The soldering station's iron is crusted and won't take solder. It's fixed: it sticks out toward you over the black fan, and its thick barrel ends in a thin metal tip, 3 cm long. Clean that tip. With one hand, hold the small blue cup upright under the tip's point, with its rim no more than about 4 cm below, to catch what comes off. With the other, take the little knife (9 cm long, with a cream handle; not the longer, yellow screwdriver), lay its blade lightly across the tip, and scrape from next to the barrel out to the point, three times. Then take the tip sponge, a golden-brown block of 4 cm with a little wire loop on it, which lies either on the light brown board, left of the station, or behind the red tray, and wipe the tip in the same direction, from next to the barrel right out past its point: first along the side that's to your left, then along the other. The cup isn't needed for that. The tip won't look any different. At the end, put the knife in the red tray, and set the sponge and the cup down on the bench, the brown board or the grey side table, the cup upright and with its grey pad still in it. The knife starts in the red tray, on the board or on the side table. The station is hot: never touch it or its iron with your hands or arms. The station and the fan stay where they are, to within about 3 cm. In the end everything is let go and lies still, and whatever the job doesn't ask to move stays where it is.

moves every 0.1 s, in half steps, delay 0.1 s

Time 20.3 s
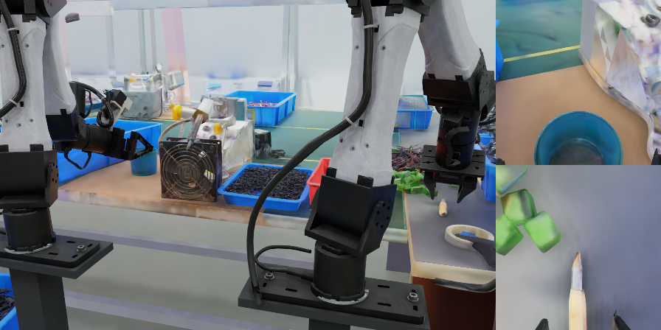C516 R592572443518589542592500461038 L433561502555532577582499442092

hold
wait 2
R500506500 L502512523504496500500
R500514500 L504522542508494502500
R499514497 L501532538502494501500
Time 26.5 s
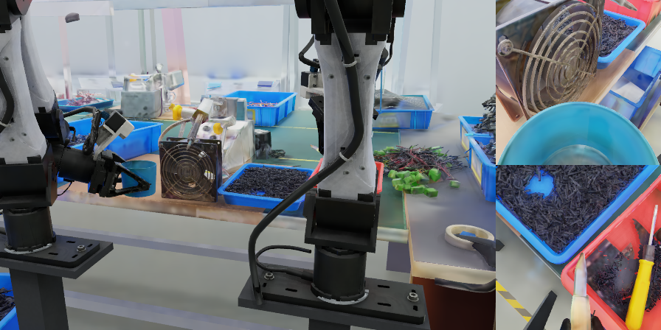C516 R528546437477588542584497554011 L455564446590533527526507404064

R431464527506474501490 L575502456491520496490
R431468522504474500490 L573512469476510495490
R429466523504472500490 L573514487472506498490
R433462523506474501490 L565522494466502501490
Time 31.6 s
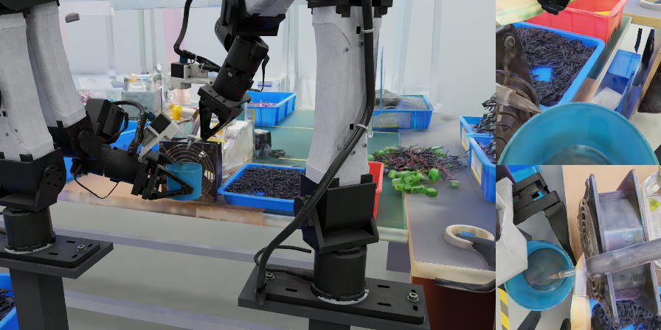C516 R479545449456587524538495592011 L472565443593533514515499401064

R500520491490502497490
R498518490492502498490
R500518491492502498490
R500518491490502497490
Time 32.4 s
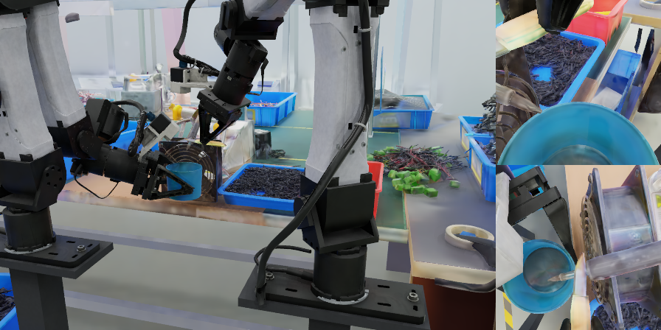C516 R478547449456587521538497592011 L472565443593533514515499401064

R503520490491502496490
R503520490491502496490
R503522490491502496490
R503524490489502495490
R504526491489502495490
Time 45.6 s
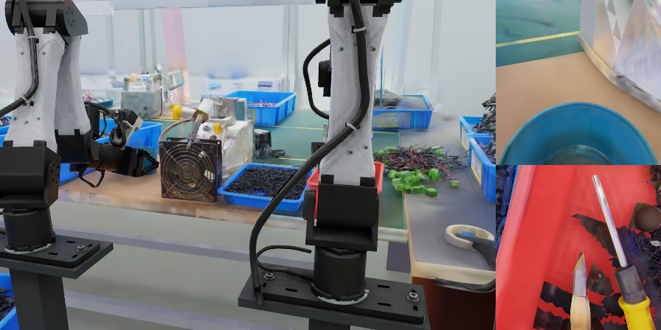C516 R540573450499595532600501501011 L437573507555532577582499443064

hold
R499498502501500498514 L500500500500500500529
R499498502501500498511 L500500500500500500529
R499498502501500498508 L500500500500500500523
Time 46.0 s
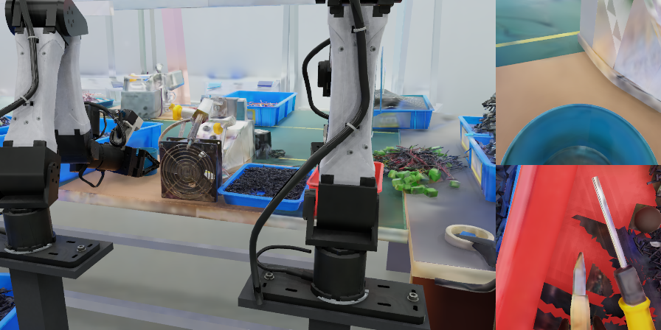C516 R540573450499595533600501501022 L437572508555532578582499443091

hold
hold
hold
hold
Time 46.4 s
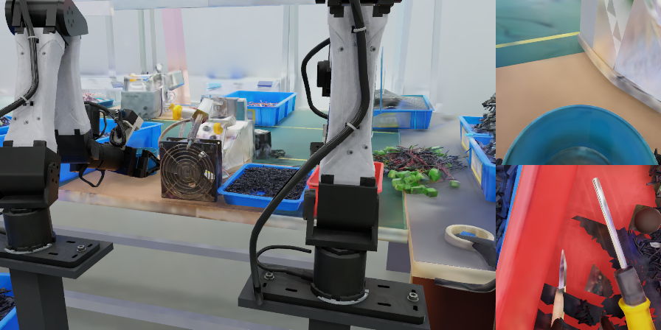C516 R540573450500595533600500501022 L437572508555532578582499443092

hold
R502470510504500500500 L500500500
R506442521509500500500 L500498500
R507416532514500498500 L500496500
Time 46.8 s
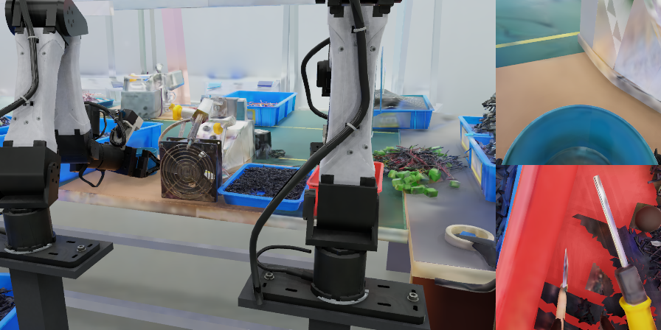C516 R540570450499595531600501501022 L437572508555532578582499443092

R532416553512498499500 L490480484
R553434559499496502500 L479462465502502501500
R557462552494494504500 L479450461
R551480554490492502504 L477438460508504502500
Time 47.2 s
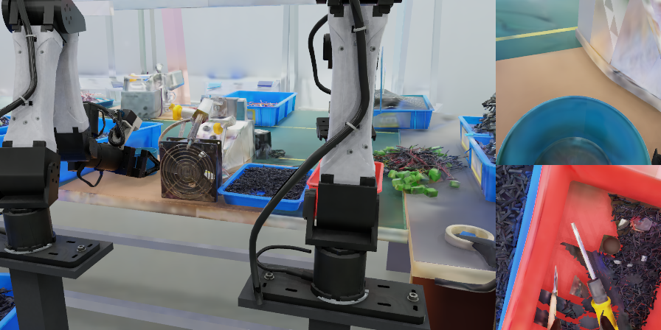C516 R547561458501595531600500499022 L435570505555533577582498443092

R544478560489492499500 L482442460504504502500
R543474568493492496500 L484444461504504502500
R527472573495494497510 L487438454508504502500
R512472575494496499510 L489438441506504501500
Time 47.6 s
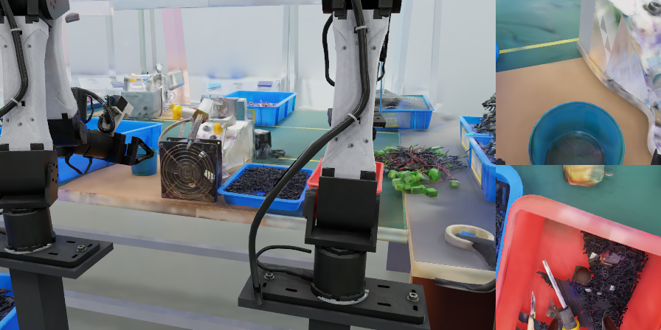C516 R551558467499597524600500503030 L433562500554533577582498443092

R502470579496496500505 L492442434504504502500
R495476582494496499513 L502438441506504501500
R495484582492496498513 L511444450506504501500
R501490576492496498506 L515456456
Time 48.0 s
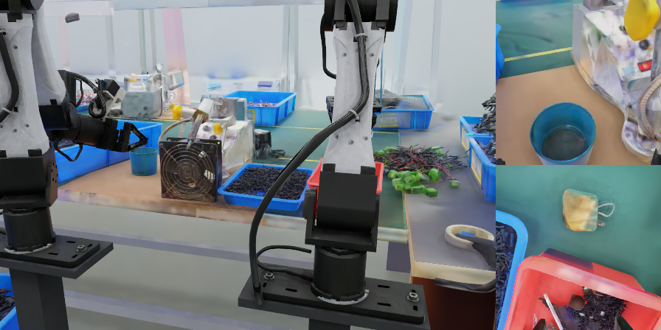C516 R551554481498598519600501506046 L432552492555532577582498443092

R502496550 L512474466
R504510533496500498508 L507490477
R503520521496500500508 L504502482
R502528519 L504506482
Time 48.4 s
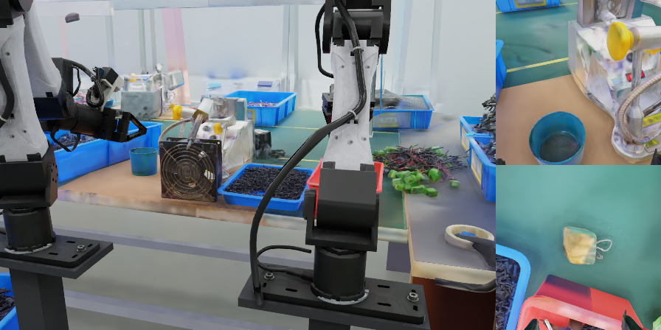C516 R551556488499599517600500506053 L433548490555531578582500442092

R502530514493500501500 L503506484
R501524512 L503504484
R501516512 L503504484
R501514512498498499500 L503502488
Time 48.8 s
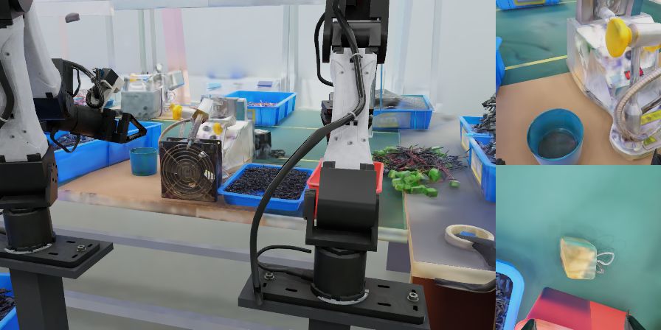C516 R551560489499599514600501506053 L433548489555532577582499442092

R500514513 L504500493
R501518512496498500500 L503502495
R500516509 L502502496
R502510505
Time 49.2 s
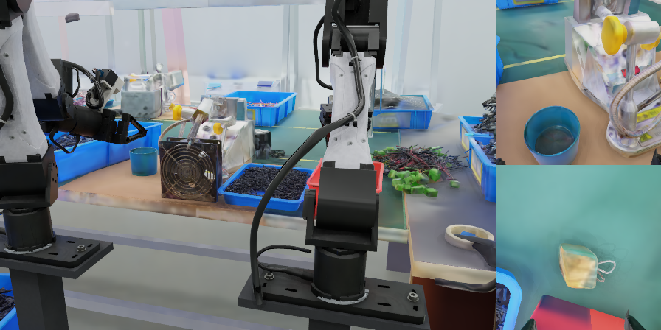C516 R551562491499599513600500507053 L433549488555532577582499442092

R501504503
hold
hold
R500506500
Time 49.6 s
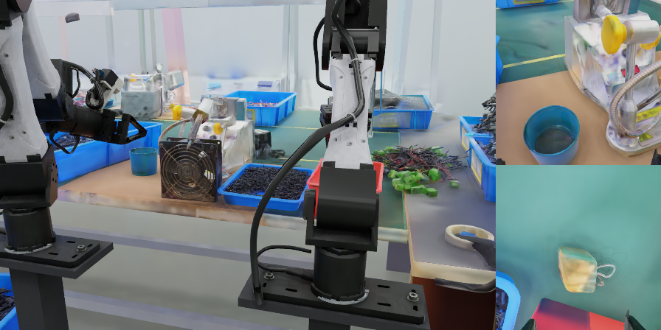C516 R551562491499599513600500507053 L433549488555532577582499442092

R500506500
hold
hold
hold
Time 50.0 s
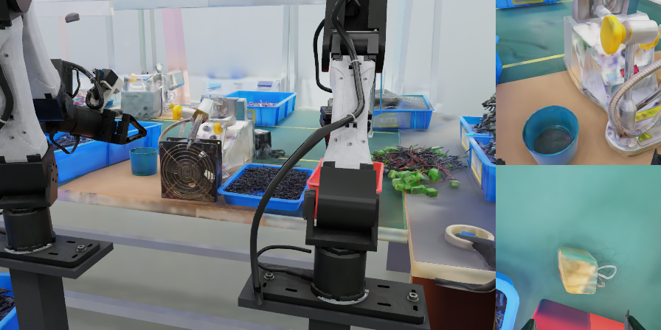C516 R551562491499599512600501507053 L433549488555532577581499442092

hold
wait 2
R499520502500502500500
R499538502497506501500
R496552498495508502500
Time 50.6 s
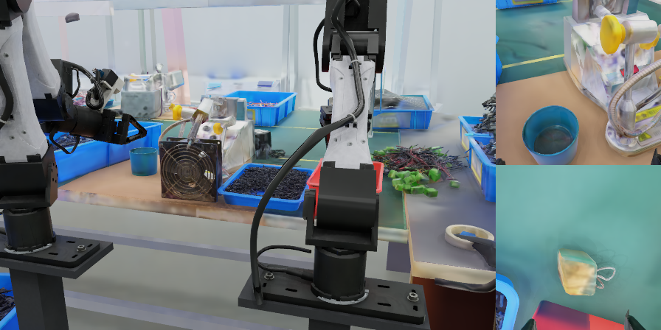C516 R552563493499599514600500506053 L433549488555532577581499442092

R495558491492508503500
R496552494493506501500
R496540498496506500500
R497534501
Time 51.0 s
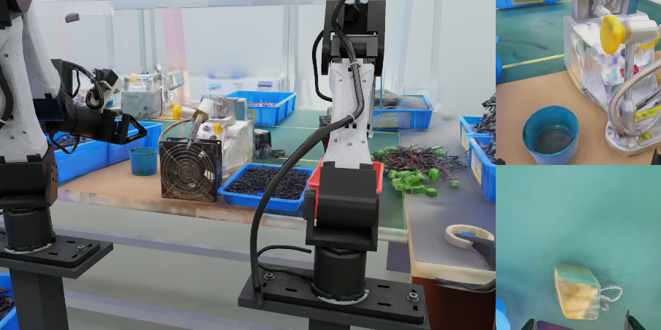C516 R551569494499599513600500505053 L433549488555532577581499442092

R497532501
R498532499
R501530503500502500500
R501524507
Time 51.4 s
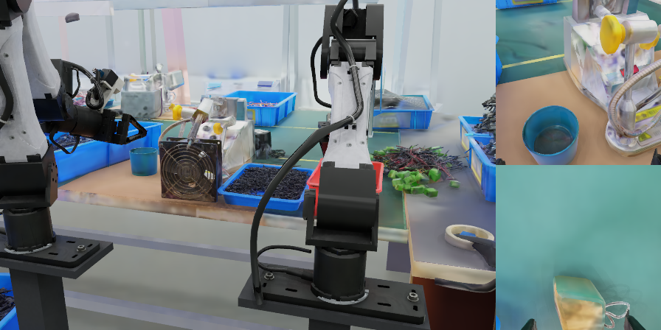C516 R551572495499599513600500504053 L433549488555532577581499442092

R500518500
R499518493
R498518490
R498518490
R498518490
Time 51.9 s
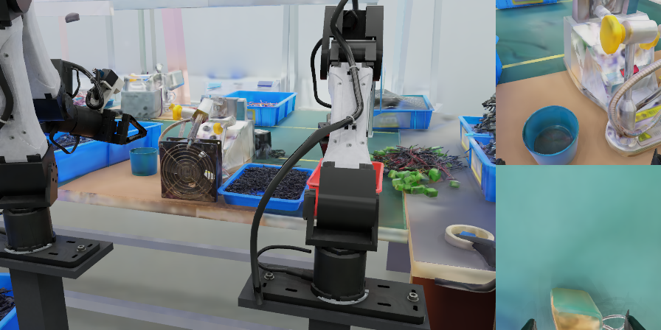C516 R551573496499599514600500504053 L433549488555532577581499442092

R500516491
R499512493
R500506496
hold
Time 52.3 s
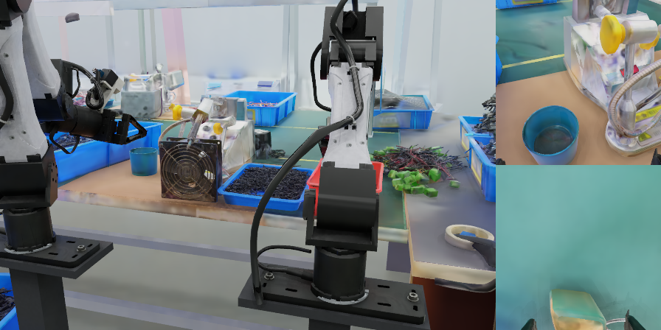C516 R551575495499599513600500504053 L433549488555532577581499442092

hold
hold
hold
R500498500500500500460
R500498500500500500460
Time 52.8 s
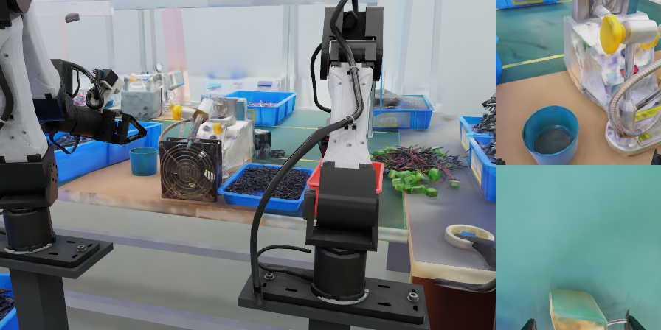C516 R551575495499599512600500503028 L433549488555532577581499442092

R500498500500500500468
R499498502500500500477
R500498500500500500477
R500498500500500500477
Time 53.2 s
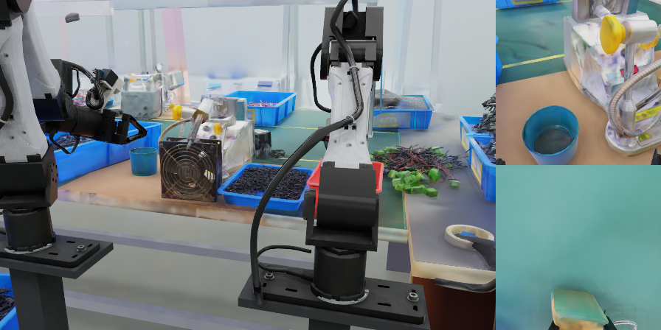C516 R551575494499599512600500503024 L433549488555532577581499442092

R499498502
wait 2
R501496503
hold
R501498503
R502468510504498500490
R501438516507496499490
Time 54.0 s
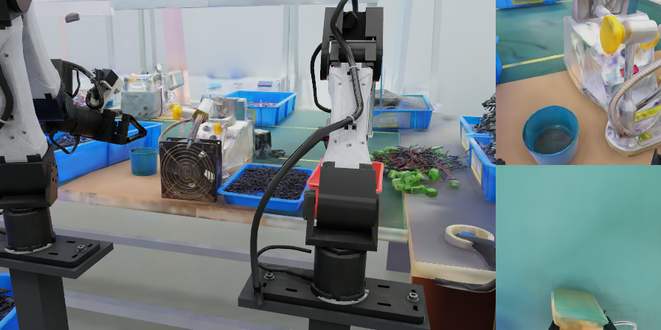C516 R551574494499599511600501503024 L433549488555532577581499442092

R481402522514484494490
R459382525520472487490
R433384510521460484490
R425374503528452480490
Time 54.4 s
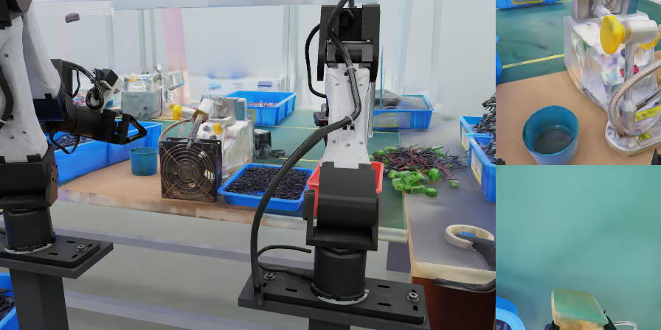C516 R545564496501599514599497513024 L433549488555532577581499442092

R426374484529450481490
R430386466528450480490
R438416450520454481490
R442438441516458481490
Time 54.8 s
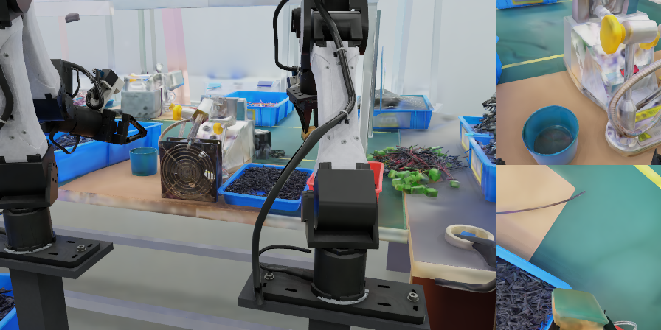C516 R531549494504596529592485536023 L433549488555532577581499442092

R452452443512464484490
R455456438512466486490
R456458434512468486490
R453458428512468486490
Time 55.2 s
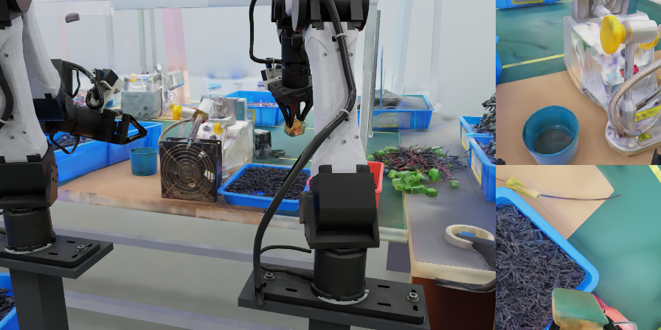C516 R522545484505594533583478552023 L433549488555532577581499442092

R469462449512476488490
R472468448512476488490
R471476441512476488490
R459478424511470487490
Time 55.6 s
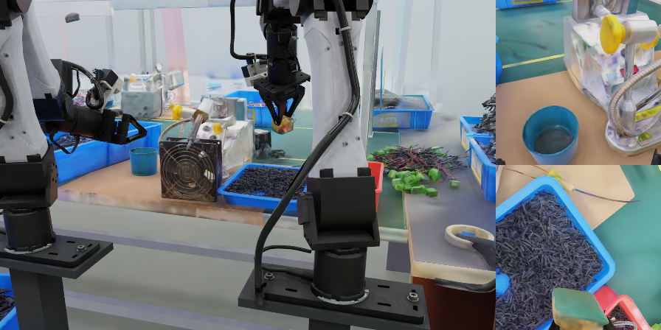C516 R514543474505593538572471562023 L433549488555532577581499442092

R469474445512476490490
R472474444512476490490
R470482439512476488490
R459486424511470487490
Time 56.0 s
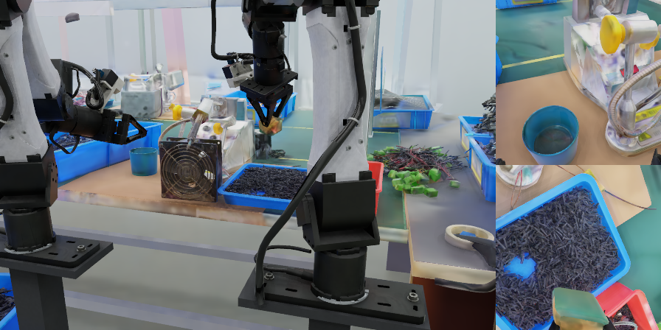C516 R508541466505591541563466569023 L433549488555532577581499442092

R473484447511478492490
R473486451512478490490
R468492447512476488490
R457496432512472488490
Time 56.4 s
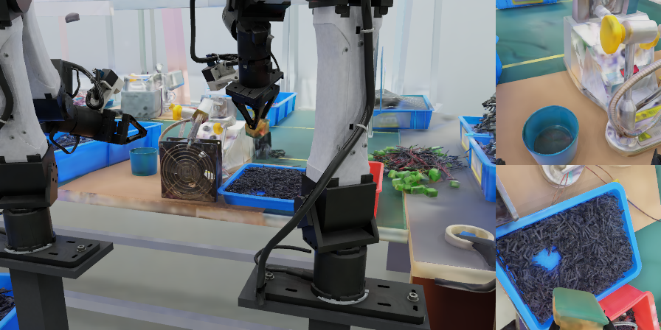C516 R500541457503589545552460576023 L433549488555532577581499442092

R454494435514470489490
R451496440515470487490
R451502445513472486490
R450512451512474486490
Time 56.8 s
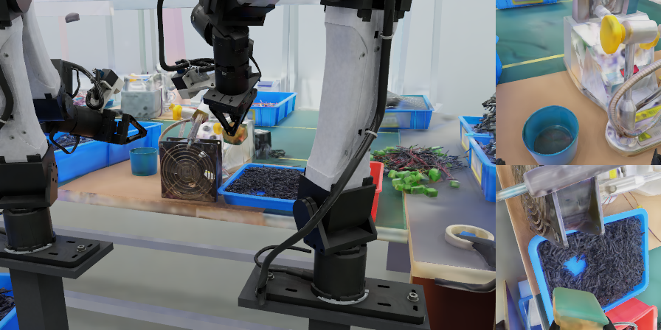C516 R489541447499587550535454582023 L433549488555532577581499442092

R450518458511478487490
R454522462511480487490
R469518472507488490490
R478520481507490490490
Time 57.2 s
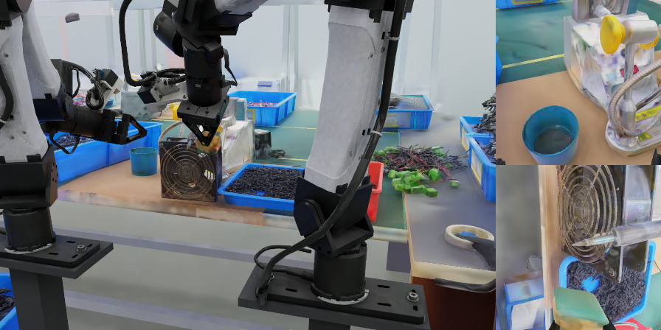C516 R478544440496585553519448583023 L433549488555532577581499442092

R480520486506492492490
R480522486504492491490
R486520487504494491490
R491516491505496494490
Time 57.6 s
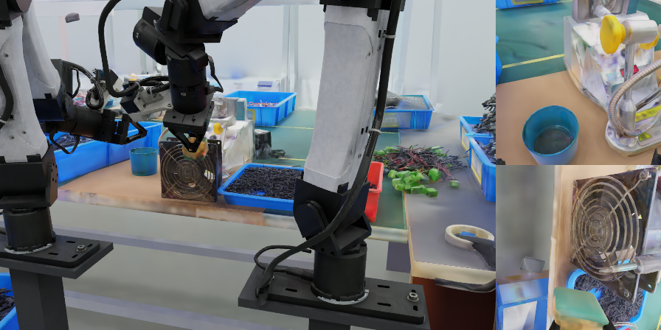C516 R474546438496584554513446583023 L433549488555532577581499442092

R493512492504496495490
R495514491503496495490
R495514491503496495490
R495514493503496495490
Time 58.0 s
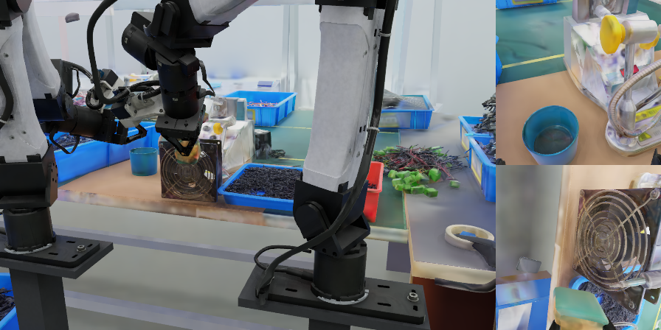C516 R471547437496583556509445583023 L433549488555532577581499442092

R496512494
R502510496
R505506498
R507502499
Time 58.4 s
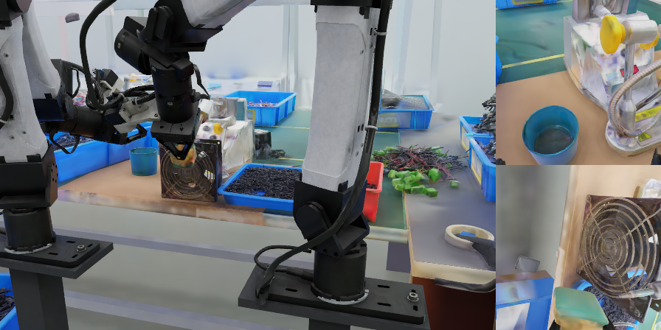C516 R470548437497583556507445583023 L433549488555532577581499442092

R507502499
R507502499
R508504497
R505502498
R503496499
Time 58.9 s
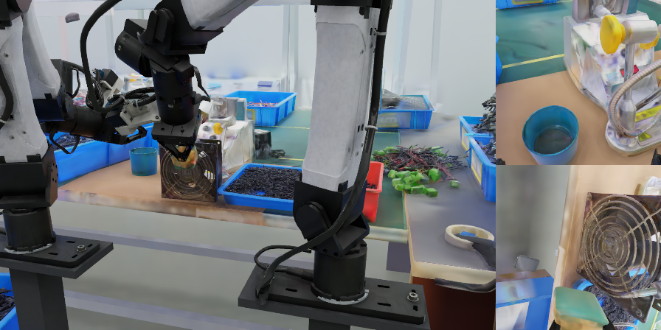C516 R471549436498583556507444583023 L433549488555532577581499442092

R500494500
R500494500
R500494500
R501496498
hold
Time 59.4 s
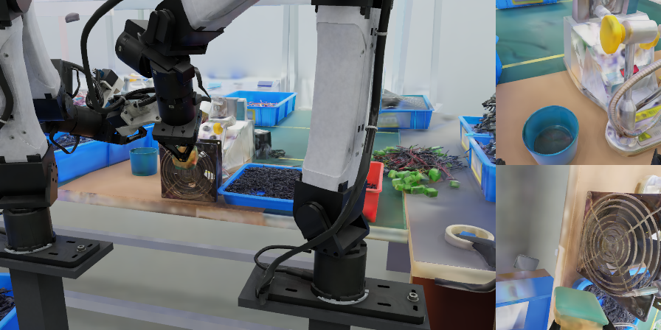C516 R471549436497583556507444583023 L433549488555532577581499442092

hold
hold
hold
R473500505505500509490
R447500508508500520490
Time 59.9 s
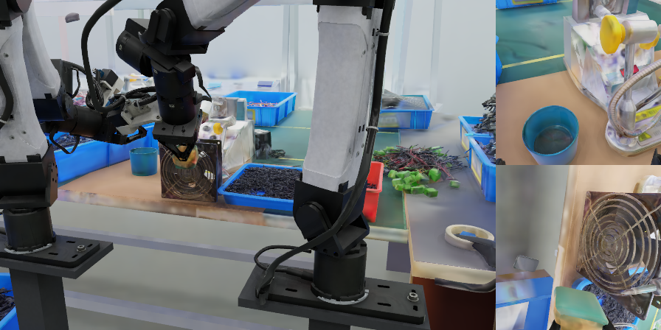C516 R469548437496582558508443582023 L433549488555532577581499442092

R458504504506500514490
R485508517504502506490
R502510532504504500490
R507508541505504498490
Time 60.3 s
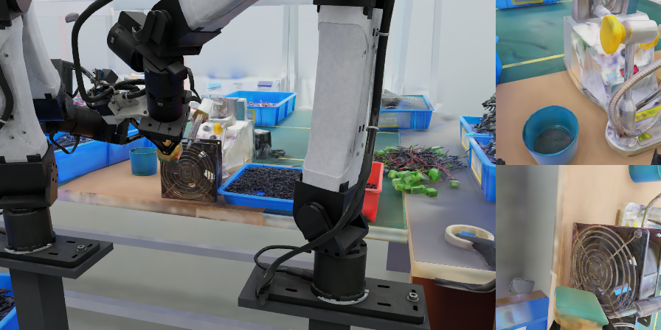C516 R463545439486577563515439578022 L433549488555532577581499442092

R513510542504502495490
R513512533502500492490
R509512527502498492490
R506512525502498492490
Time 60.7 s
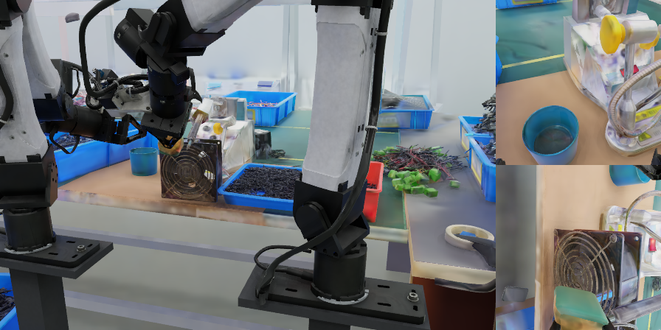C516 R463544444486574566516436575022 L433549488555532577581499442092

R505510527503498495490
R507510526503498495490
R507508526504498493490
R507512521502498492490
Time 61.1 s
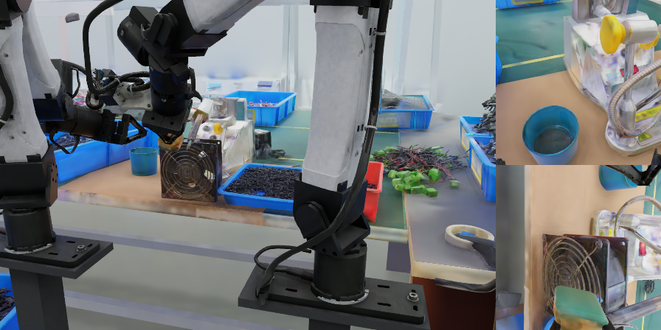C516 R463543447485571569516433573022 L433549488555532577581499442092

R507514517499498493490
R509518513497500492490
R508518511497500492490
R506518510496500494490
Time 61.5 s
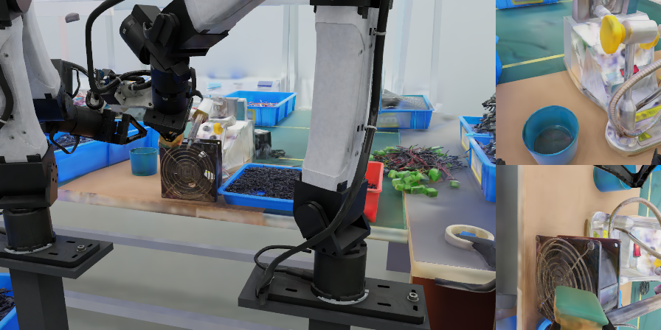C516 R463542448485571569516433572022 L433549488555532577581499442092

R506518510496500494490
R506518510496500494490
R503514508
R500506504
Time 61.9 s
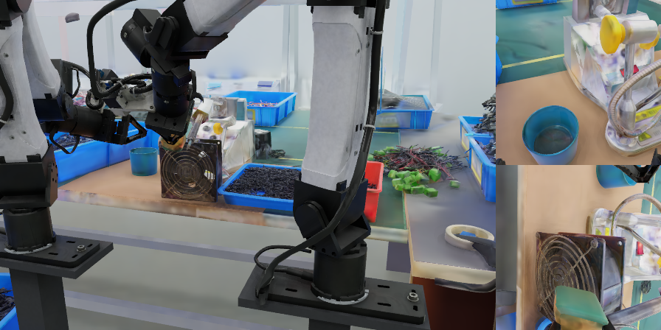C516 R464545448487572568514433573022 L433549488555532577581499442092

hold
hold
hold
hold
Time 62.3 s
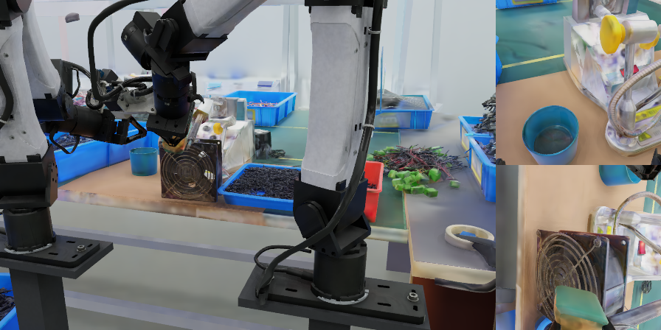C516 R464545449487572568514433573022 L433549488555532577581499442092

R497498501
R497498501
R497498501
R497496501
R497496501
R497496501
R497496501
hold
R497496501
R497496501
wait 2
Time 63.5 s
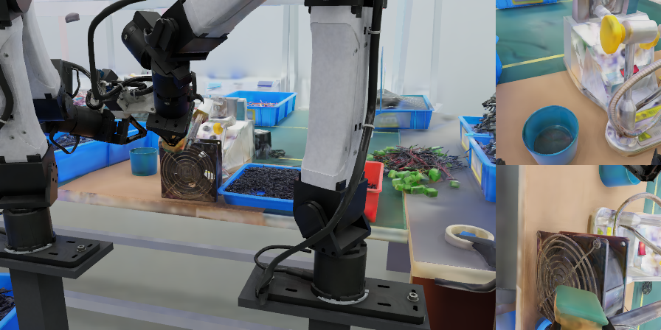C516 R464545449487572568514433573022 L433549488555532577581499442092

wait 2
R513506500498502495490
R525512499495502488490
R530514499495502488490
R528512502496502489490
R514510494496500494490
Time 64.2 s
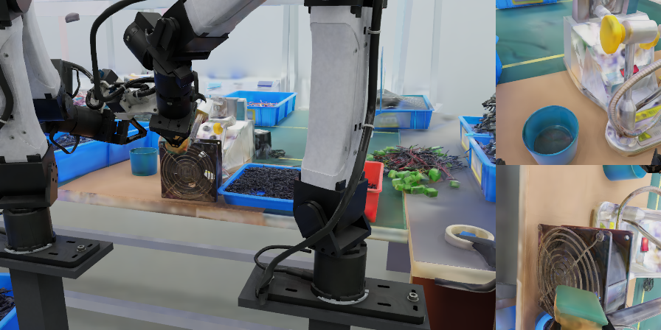C516 R466545449489574567512434574022 L433549488555532577581499442092

R505510485496500494490
R504512478494500495490
R505514471492500494490
R506514465492502494490
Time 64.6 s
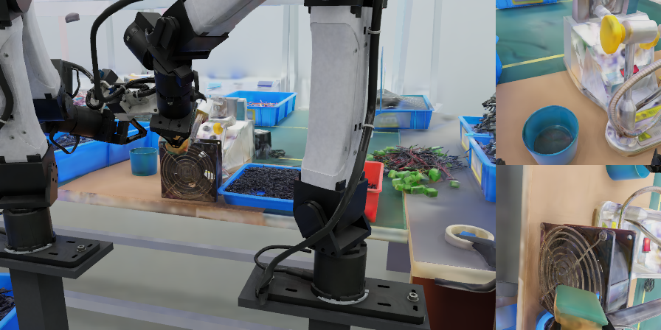C516 R466546447489575565511436576022 L433549488555532577581499442092

R507514463491504496490
R506512465493504496490
R508508466493504496490
R508506466493504496490
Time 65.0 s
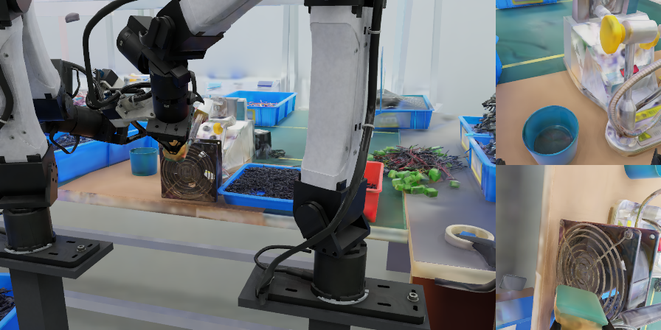C516 R466549442491579561508440580022 L433549488555532577581499442092

R507504468494504499490
R533500474495500488490
R559498480491498478490
R557492488494496479490
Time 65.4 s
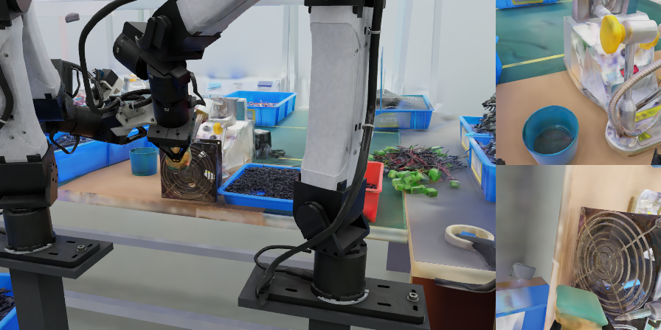C516 R470551438497583555504445583022 L433549488555532577581499442092

R544480515503488484490
R532474529510482485490
R528474534512480484490
R517476524511482487490
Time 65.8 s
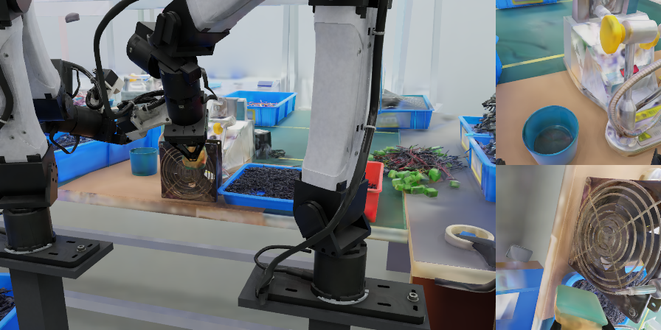C516 R475549442500583556494444582022 L433549488555532577581499442092

R514480520510484489490
R512482521510488494490
R512484521510490494490
R512488517508492493490
